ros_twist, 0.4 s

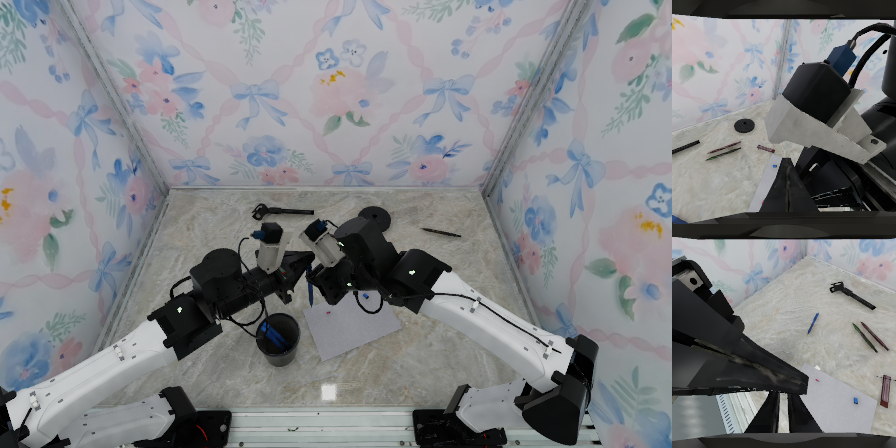R 227 18 283, 34 68 -65, 78 -59 -21, 9. L 244 24 328, 59 -79 -14, -76 -61 20, 0. Camera -126 -18 888, 63 -1 -78, -1 -100 1

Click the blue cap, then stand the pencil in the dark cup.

right_twist: {linear: {x: -0.001, y: -0.001, z: -0.002}, angular: {x: 0.00, y: 0.00, z: 0.00}}
right_gripper: {position: 0.000}
left_twist: {linear: {x: -0.001, y: 0.000, z: 0.001}, angular: {x: 0.01, y: 0.00, z: 0.00}}
left_gripper: {position: 0.000}
